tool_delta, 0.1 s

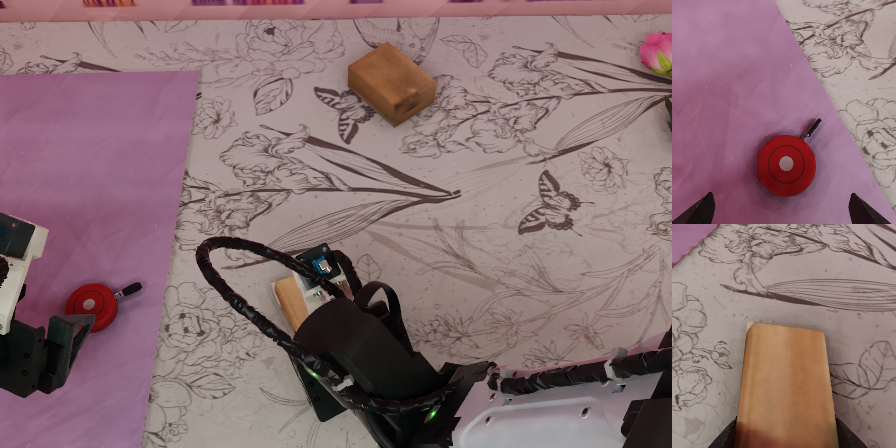R -37 677 299, -37 63 68, 88 0 47, 53. L -293 633 306, 29 67 68, 91 1 -40, 77. Camera 703, -4 85 53, 100 4 0

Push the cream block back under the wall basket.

R496503500500499500493 L499502497499499500501
